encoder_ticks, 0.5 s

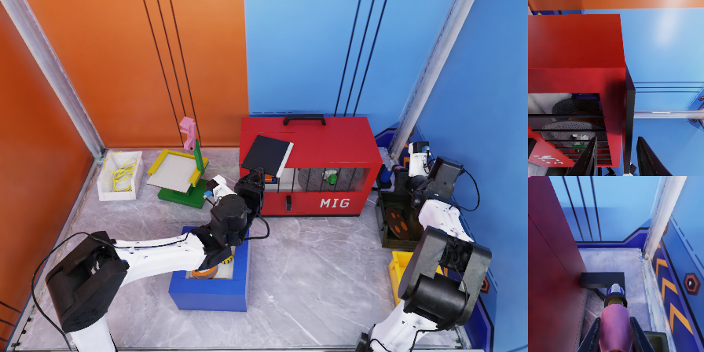R joints -27 98 66 1 -25 -14, 466 -469 196, 89 1 -46, 1 -100 -1, 27. L joints -52 104 63 41 -33 -89, 393 -52 262, 94 -33 -1, 0 -1 100, 37. Camera -127 -58 873, 65 -1 -76, -1 -100 0
1737,3160,2799,2065,1766,1891,27,1454,3231,2765,2517,1673,1030,37

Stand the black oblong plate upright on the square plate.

1739,3161,2804,2062,1768,1893,16,1472,3250,2806,2504,1694,1031,38
